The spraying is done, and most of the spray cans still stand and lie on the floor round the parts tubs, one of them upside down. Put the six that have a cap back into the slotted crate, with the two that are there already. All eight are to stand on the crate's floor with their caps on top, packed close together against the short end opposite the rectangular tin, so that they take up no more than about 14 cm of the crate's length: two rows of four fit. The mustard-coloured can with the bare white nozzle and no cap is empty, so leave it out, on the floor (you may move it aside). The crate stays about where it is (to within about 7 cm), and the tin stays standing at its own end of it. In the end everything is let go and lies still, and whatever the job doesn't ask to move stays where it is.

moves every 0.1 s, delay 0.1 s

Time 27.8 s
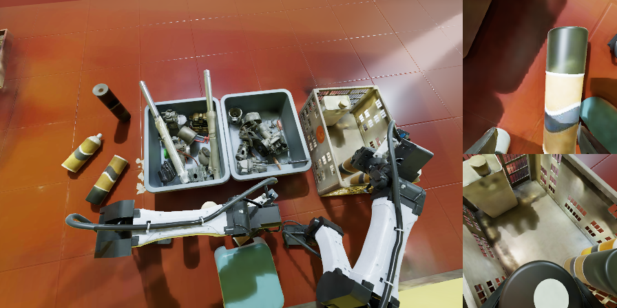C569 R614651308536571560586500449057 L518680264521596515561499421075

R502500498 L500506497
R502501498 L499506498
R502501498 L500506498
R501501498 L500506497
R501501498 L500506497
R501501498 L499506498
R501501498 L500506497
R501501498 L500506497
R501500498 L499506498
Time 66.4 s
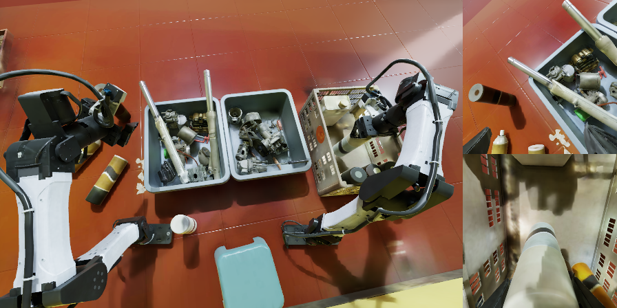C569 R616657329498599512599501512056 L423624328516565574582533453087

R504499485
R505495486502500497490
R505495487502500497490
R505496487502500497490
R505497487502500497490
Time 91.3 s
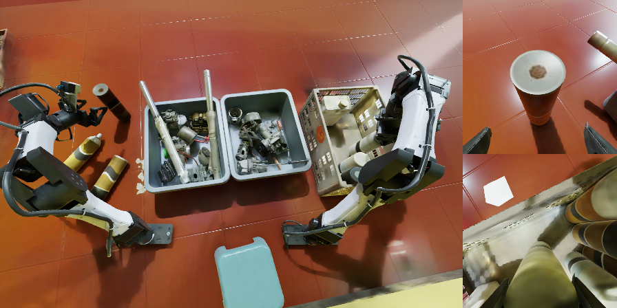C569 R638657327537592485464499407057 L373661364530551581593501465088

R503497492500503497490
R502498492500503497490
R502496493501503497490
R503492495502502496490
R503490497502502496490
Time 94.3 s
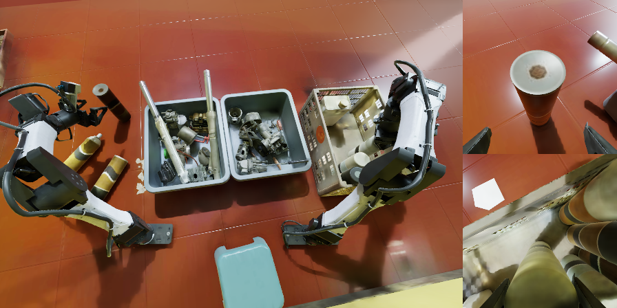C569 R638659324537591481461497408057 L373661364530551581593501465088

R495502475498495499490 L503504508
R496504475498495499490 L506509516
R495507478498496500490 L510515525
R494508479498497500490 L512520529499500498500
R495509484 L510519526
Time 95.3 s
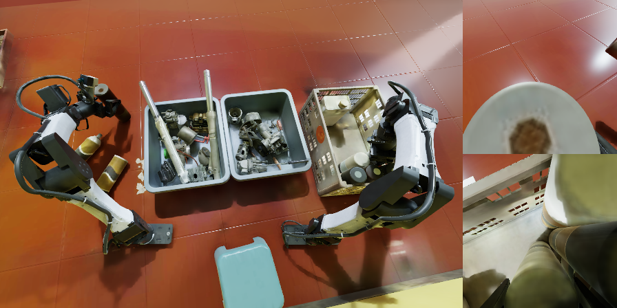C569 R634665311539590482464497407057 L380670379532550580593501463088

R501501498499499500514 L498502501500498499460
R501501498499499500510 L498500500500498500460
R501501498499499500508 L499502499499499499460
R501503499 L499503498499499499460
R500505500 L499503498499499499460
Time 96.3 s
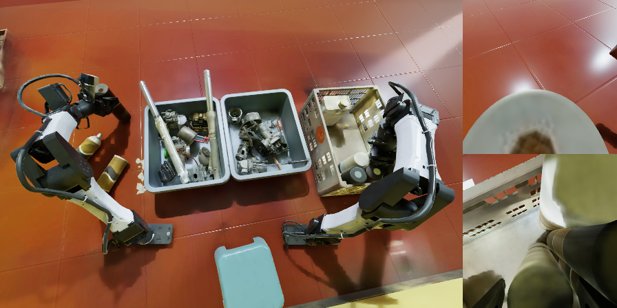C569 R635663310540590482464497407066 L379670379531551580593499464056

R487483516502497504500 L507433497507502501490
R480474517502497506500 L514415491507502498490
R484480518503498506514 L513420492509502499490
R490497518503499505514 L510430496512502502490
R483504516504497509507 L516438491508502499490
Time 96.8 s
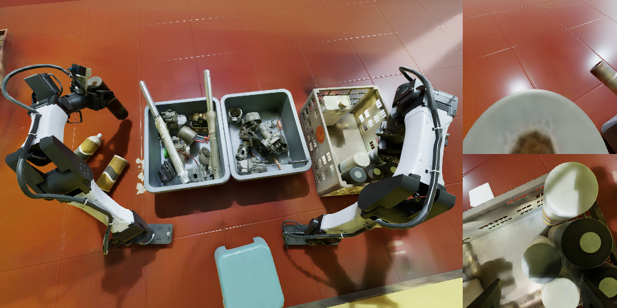C569 R632650312541590486466500406076 L380657378532552579593496465056

R475501517507495511500 L522443485504502495490
R469493519511493513500 L526434483504502493490
R473493516510494511500 L521434487507502496490
R471489514512494511508 L524431485508502495490
R468490514512493512508 L529435481506501493490
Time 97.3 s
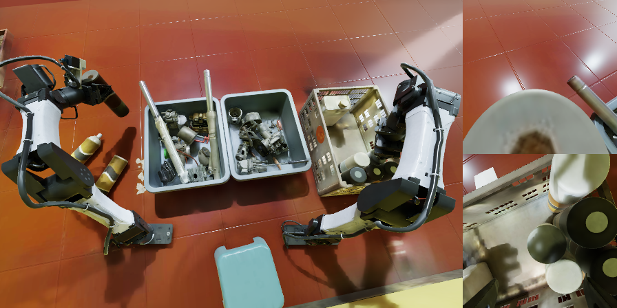C569 R627648315535594494468505405082 L385647375535552578593488466056

R464491516513492514500 L534436477504501490490
R469495514509493512500 L528442482505502492490
R468495514509493513500 L530443481505501491490
R466495514509493515500 L533445479504501490490
R463492514511492516500 L540445475501501488490
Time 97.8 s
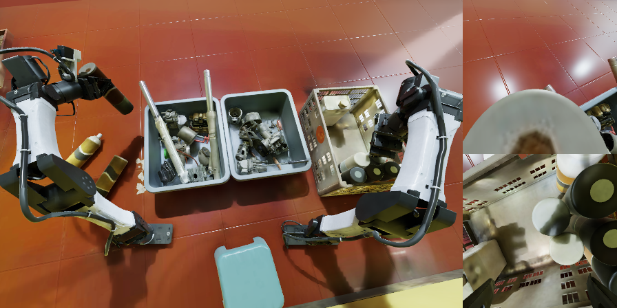C569 R619644317526596507472514405087 L394636371539551577592477468056

R469492513510493513500 L533451479503502490490
R467490513510493514500 L535457481503501489490
R464490513510492515500 L540464481500500487490
R461488514511492516500 L547470479497500485490
R460485514512491517500 L550477479496500484490
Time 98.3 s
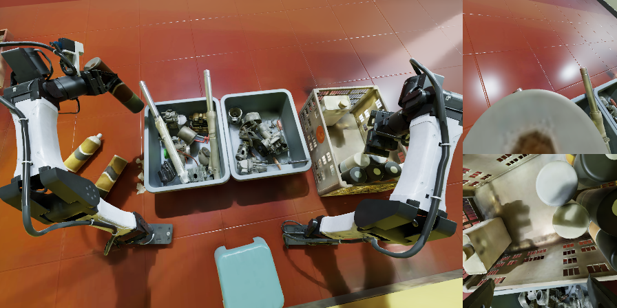C569 R610641319514597518474521406087 L407626366545548575588464470056

R460484514513491517500 L548483480495499484490
R459483514513491518500 L547486482494499484490
R467488512509493515500 L532488484495499488490
R467487513509492515500 L532488485496498488490
R465485513510492516500 L535489486496498487490
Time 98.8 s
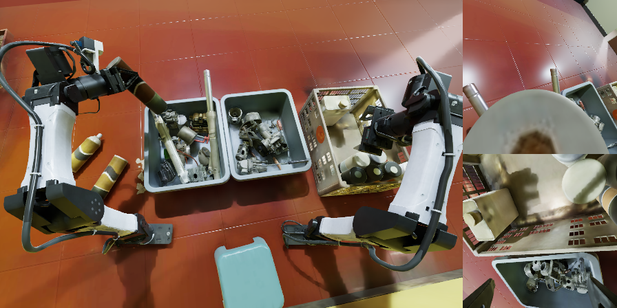C569 R601636321499595530476529407087 L425623364554545571580447473056

R461481512511491517500 L544490485495499485490
R468483510509493514500 L533490485496499488490
R468482511510492515500 L531491485495498488490
R466481511510492516500 L533491486495498487490
R463478512511491517500 L541492485495499486490
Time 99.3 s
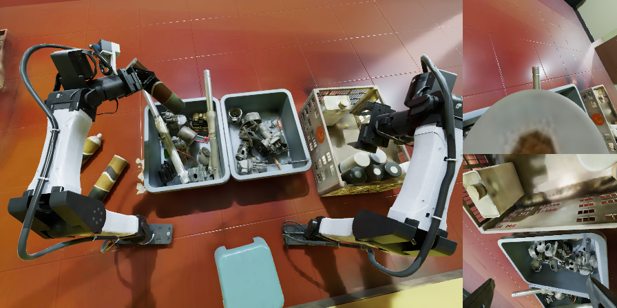C569 R594632322487591538477535409087 L439624363560541569572435476056

R469481511509492514500 L530492485496499489490
R468480510510491515500 L528492485495498488490
R467478511510491516500 L531491487495497487490
R463475511511490518500 L539492486494498486490
R469479510509491515500 L527493486495498489490
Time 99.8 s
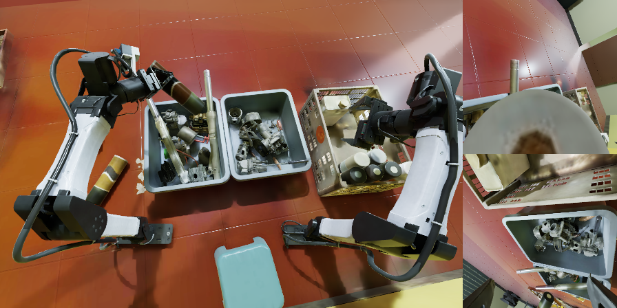C569 R586626324473585545478540411087 L455624362565537566562424480056

R469479510509491515500 L525495488494498489490
R467477510510490516500 L528496490495497488490
R464474511511490517500 L536499490494498486490
R469477509509491515500 L527501489493498489490
R468482510507491515500 L525502490492497488490
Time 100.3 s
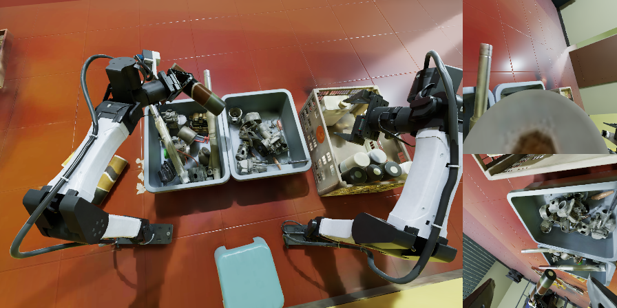C569 R578620327459576550478545414087 L471626360572531563550414486056

R466488512506491515500 L528501493493496488490
R462491513506490517500 L536502492492497486490
R469496507502492515500 L525505493492498490490
R474501507500494512500 L524509496491497489490
R479503510501496508500 L527510497491496488490
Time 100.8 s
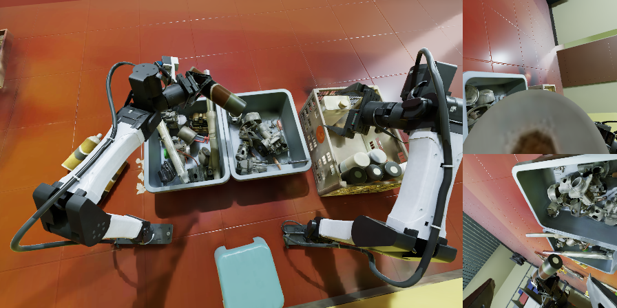C569 R572618330450568554478550416087 L484624358575524561538408489056

R479506512501496507500 L535510495490497487490
R483506508499496506500 L524510495491498490490
R486504503498497506500 L523509496491497490490
R488503502498497505500 L526506497492496488490
R489503502498496505500 L534507495491496486490
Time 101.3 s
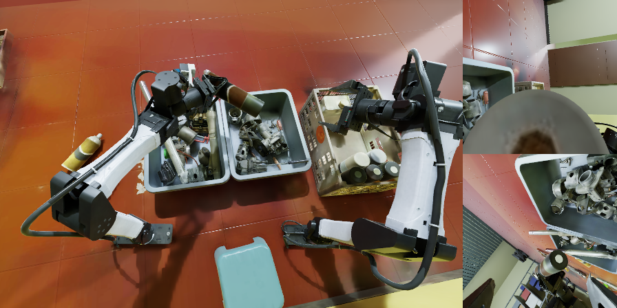C569 R569618333449566555477551417087 L498626358578518560525403496056

R489503501498496504500 L524509495492497490490
R489503502499496504500 L522506497492497489490
R490503502499496504500 L525498499494496487490
R490503501499496504500 L532494498494496485490
R490503501499496504500 L525494497494497488490
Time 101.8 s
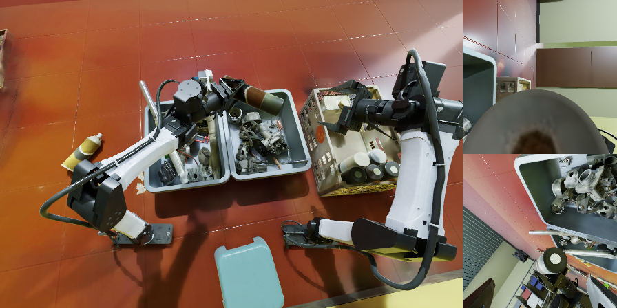C569 R569618334449566555476551417087 L514629355580509559509400504056

R489503501499496504500 L525490498494497487490
R489502501499496504500 L523483500497496485490
R490502501499496504500 L525480500497496484490
R490502502499495504500 L519482499497497487490
R490502502499495504500 L513487501497497490490
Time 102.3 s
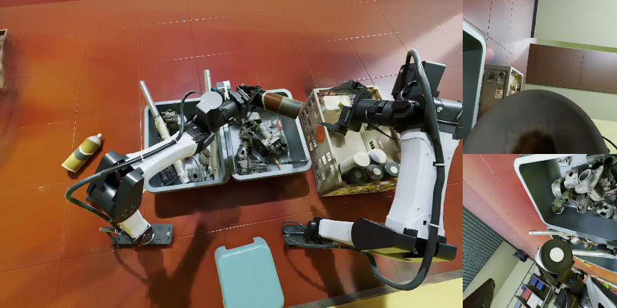C569 R569619333449566555476551417087 L526633353581505558498401511056

R490502502499496504500 L507487504498496492490
R489502502499495504500 L505487504499496493490
R490502502499495504500 L504486503500497494490
R490502502499495504500 L504484502501498494490
R490502502499495504500 L504483502501498494490
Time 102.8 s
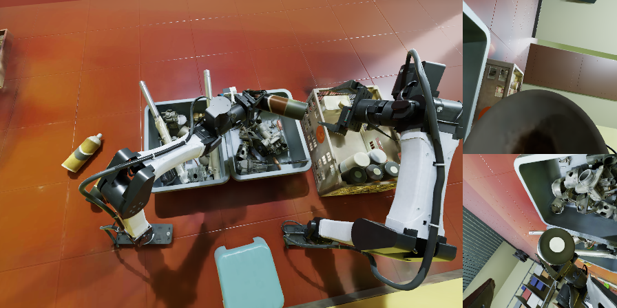C569 R569619333449566555476551417087 L531637353581505559494402517056

R490502502499495504500 L504483501502498494490
R490502502499496504500 L504483501502498494490
R490502502499496504500 L503483501501498494490
R492502502499496503500 L501482502502498495490
R493503502499497503500 L499479502503498495490
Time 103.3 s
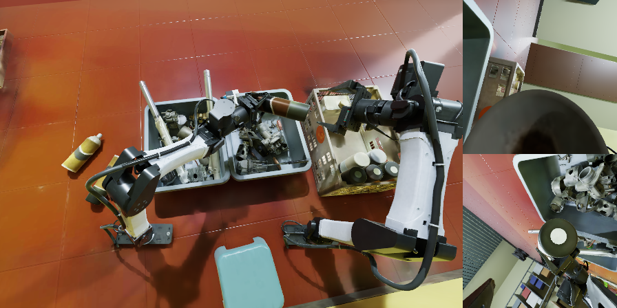C569 R568618333448565555477551417087 L533640353581506559493402520056

R494503502499497503500 L498477502503498495490
R494503502499497503500 L498476502503498495490
R494503502499497503500 L498476502503498495490
R494503502499497503500 L498476502504498495490
R494503502499497503500 L498477502504498495490
R494503502499497503500 L498477502503498495490
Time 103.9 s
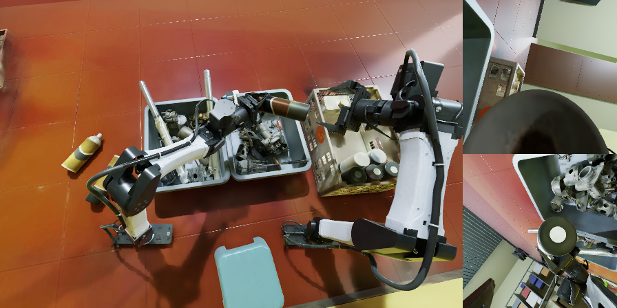C569 R567618333447565554477551417087 L533640353581506559492402520056

R495503502499498502500 L498478502503498496490
R497503502 L498478502503498496490
R499503502 L498478502503498496490
R500503502 L498479502503498496490
R500503501 L498479502503498496490
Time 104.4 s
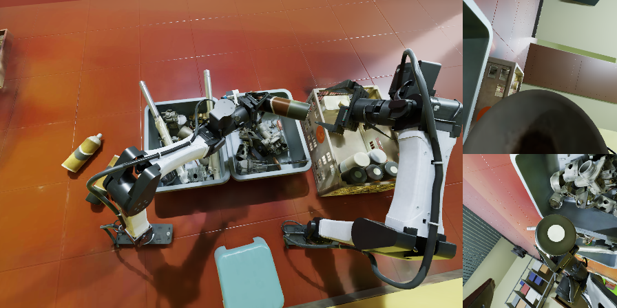C569 R566618333445564553477550416087 L533639353580505559492402520056

R500503501 L498482501503498496490
R500503502 L498483500502499497490
R500502502 L499484500502499497490
R500502502 L499483500502499497490
R500502502 L499483500502499497490
R500502502 L499484500502499497490
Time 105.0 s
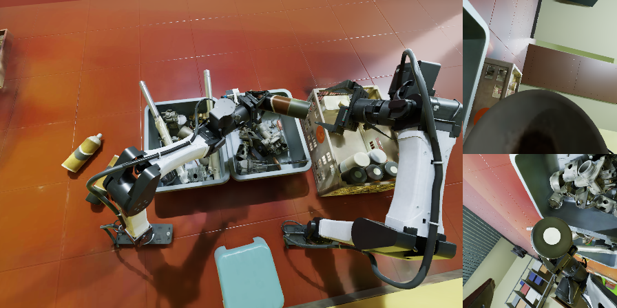C569 R566619333445564553477550416087 L533638354580504560491402519056

R500502502 L498485500502499497490
R500502501 L498485500502499497490
L498485500502499497490
L498486500502499497490
L498485500502499497490
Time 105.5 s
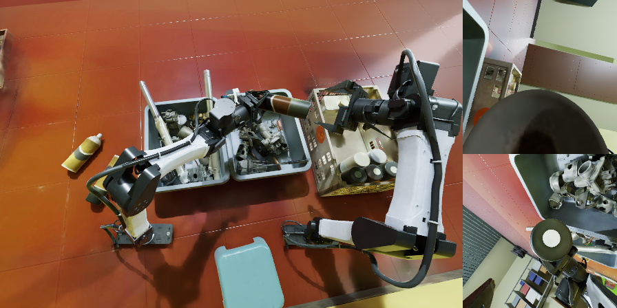C569 R566619334445565553478549416087 L533638354580504560491402519056

L498486500502499497490
R499505500 L500493500501500499490
R498510500500500501500 L501500500500500500490
R497513498
R496510495501500502500
R495506495
R494503496503501501500 L500498499
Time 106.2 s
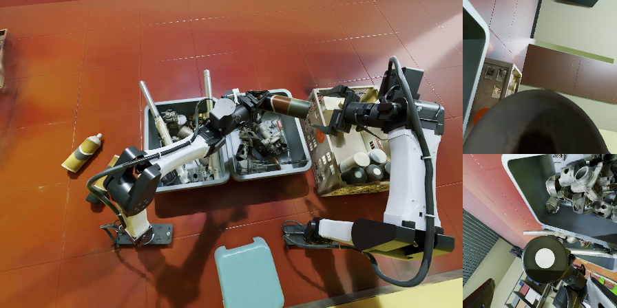C569 R565627335444564551478548415087 L533638354580504560491402519056

R491506503501502501500 L500497500
R489511507 L500498500
R487514510498503500500 L500498500
R488517511498503499500 L500498500
R490516512498504499500 L500498500
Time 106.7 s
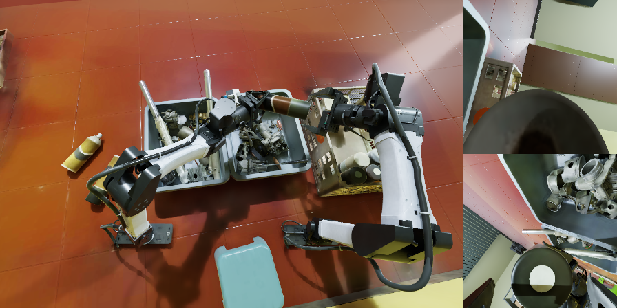C569 R560631339441562552479550416087 L533638354580504560491402519056

R493518511497505499500 L500498500
R498513508496505499500 L500498500
R502509504496505498500 L500497500
R505505503498504498460 L499498500
R505503502499504498460 L499498500
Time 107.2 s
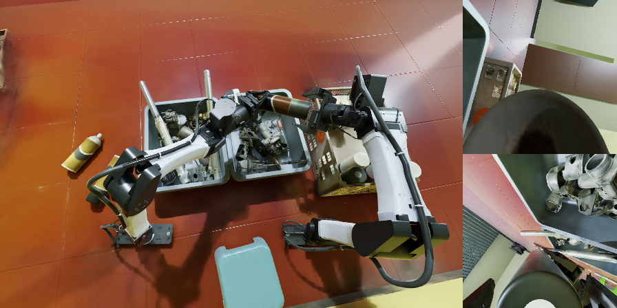C569 R555635342441562552478549416077 L533638353580504560491402519056

R505502502499503498460 L499498500
R505503501498503498460 L499498500
R505503501498503498460 L499497501
R505502501499503498460 L499498500
R505502501499503498490 L499498500500500500532
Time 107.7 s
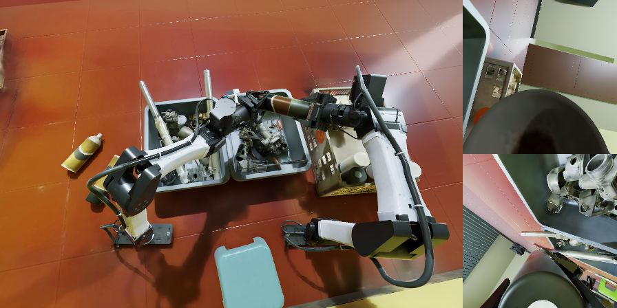C569 R556635342441562552478549416056 L533638353580504560491402519056

R505502501498503499490 L499498501500500500532
R504502501499503499490 L499498500500500500525
R502497500 L498504500
R503497500 L499504499
R503497500 L499504499
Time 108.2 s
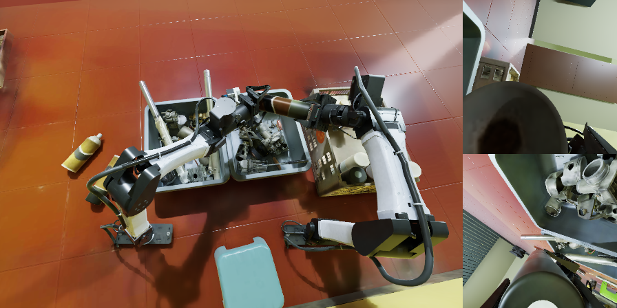C569 R556637342443564552477548415056 L533636354580503560489402519087

R502497500 L499504499
R502497500 L487512495498499502500
R503497500 L475521491497499504500
R503497500 L469526488496499505500
R502494501 L463520482497499505500
R501493500 L459513478498499504500
R501492500 L457510473499500505500
